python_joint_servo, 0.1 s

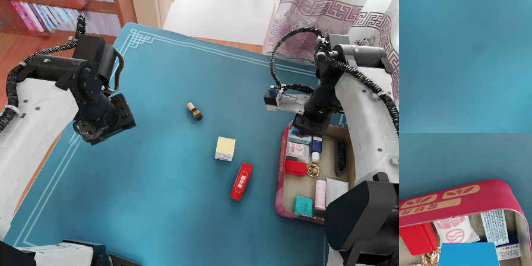R joints 12 133 127 -84 0 -69, 441 -136 113, 1 0 -100, 99 -15 1, 31. L joints 9 86 73 -69 0 -35, 285 273 154, 14 2 -99, 68 -73 8, 50. Camera 94 18 699, 40 13 -91, 30 -95 0
right.servo_j([0.209, 2.318, 2.213, -1.461, 0.004, -1.212])
right.gripper.move(0.031)
left.servo_j([0.149, 1.501, 1.282, -1.210, 0.000, -0.605])
left.gripper.move(0.050)

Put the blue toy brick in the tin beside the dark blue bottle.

right.servo_j([0.126, 2.247, 2.154, -1.404, 0.007, -1.409])
right.gripper.move(0.024)
